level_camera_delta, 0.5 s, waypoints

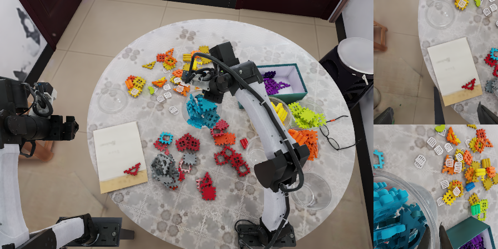R 81 679 470, -30 86 40, 23 -34 91, 8. L -354 613 292, 2 89 45, 100 -2 -1, 92. Camera 927, 2 90 44, 100 -2 0

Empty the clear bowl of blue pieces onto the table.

R494514509490504505492 L500500500500500500500
